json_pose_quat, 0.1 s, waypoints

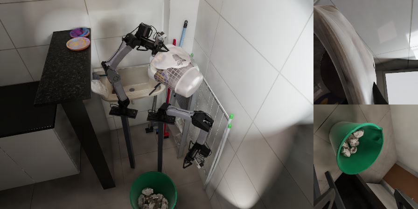R -193 -380 -279, -54 38 -75, -77 13 62, 92. L 124 -155 498, -7 -95 -29, -41 -24 88, 19. Camera -987 -316 1199, 68 14 -72, 20 -98 0
{"right": {"position": [-0.193, -0.380, -0.279], "rotation": [0.107, 0.568, -0.744, -0.337], "gripper": 0.092}, "left": {"position": [0.124, -0.155, 0.498], "rotation": [0.587, 0.782, -0.187, 0.097], "gripper": 0.019}}

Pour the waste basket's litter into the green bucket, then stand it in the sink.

{"right": {"position": [-0.192, -0.381, -0.279], "rotation": [0.108, 0.567, -0.745, -0.335]}, "left": {"position": [0.261, -0.025, 0.428], "rotation": [0.431, 0.846, -0.207, 0.237], "gripper": 0.000}}
